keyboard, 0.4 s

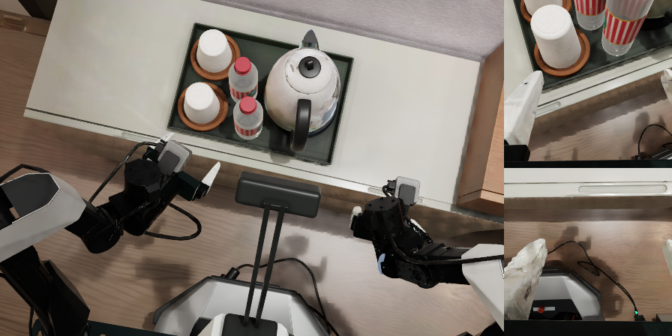R 259 1218 98, 11 88 46, 97 -1 -23, 100. L -112 1147 210, 45 57 69, 84 0 -54, 100. Camera 1596, 0 99 16, 100 0 0

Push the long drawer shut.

esc
